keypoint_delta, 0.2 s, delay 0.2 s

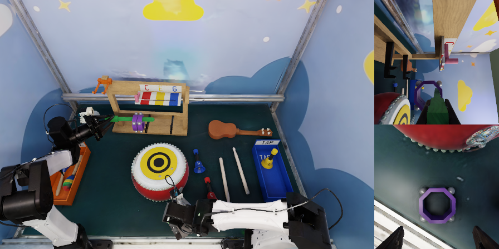R 4 824 225, -19 94 29, 83 -1 56, 87. L -297 643 557, 80 0 61, 0 -100 0, 18. Camera 893, 1 77 64, 100 -1 0

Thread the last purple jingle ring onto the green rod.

R492521508496496503489501498 L500500500500518500500483500
